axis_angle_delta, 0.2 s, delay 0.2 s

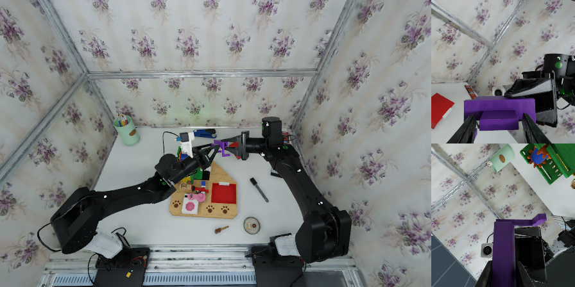R 326 -98 341, 27 93 -25, -65 -2 -76, 23. L 319 -55 331, 59 -79 16, -69 -40 61, 50. Camera -127 -60 887, 64 -1 -77, -1 -100 0

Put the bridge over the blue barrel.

right position: 0.0 0.0 0.0; rotation: -0.22 0.29 -0.93 0.1; gripper: 0.0
left position: 0.0 0.0 0.1; rotation: -0.48 -0.18 0.86 0.2; gripper: 0.8
